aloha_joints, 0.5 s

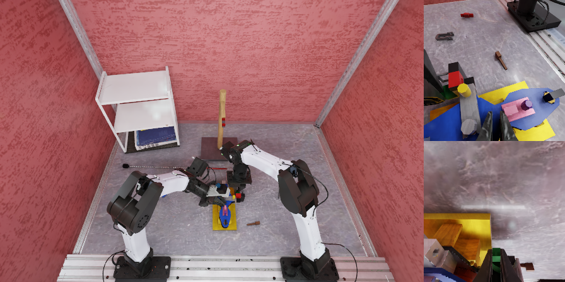R joints 37 126 100 -73 -8 35, 298 -58 50, -19 1 -98, 0 -100 -2, 9. L joints -31 104 55 -21 56 66, 224 6 79, -26 -81 -53, -95 31 1, 9. Camera -116 57 901, 63 0 -77, 1 -100 1
[-0.550, 1.807, 0.951, -0.362, 0.972, 1.144, 0.09, 0.638, 2.194, 1.746, -1.267, -0.133, 0.616, 0.10]

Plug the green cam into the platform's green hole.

[-0.546, 1.809, 0.942, -0.365, 0.940, 1.142, 0.09, 0.635, 2.197, 1.768, -1.288, -0.133, 0.613, 0.26]
